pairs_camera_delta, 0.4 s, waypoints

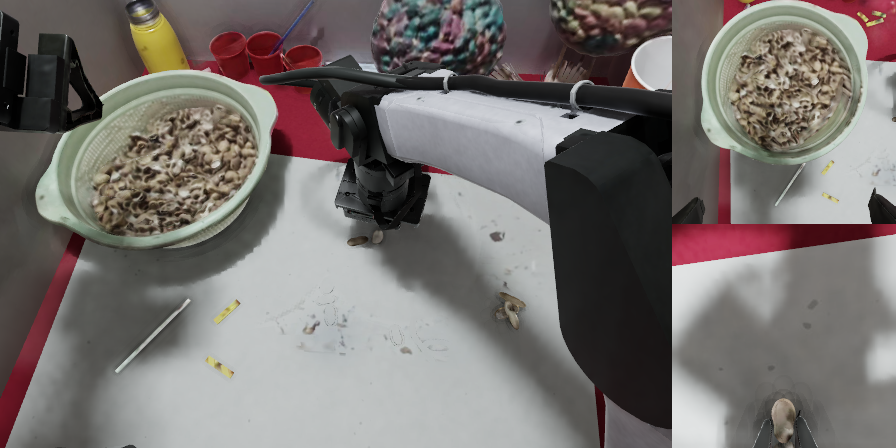R 62 -9 612, 10 34 93, 95 24 -19, 12. L -236 -92 352, 8 2 100, 99 7 -8, 92. Camera 551, -4 -48 -88

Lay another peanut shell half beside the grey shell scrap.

R: rotation rx=+0.0 ry=+0.0 rz=-0.1 grip=+12 | L: position x=+0 y=+0 z=+0 rotation rx=+0.1 ry=+0.0 rz=+0.0
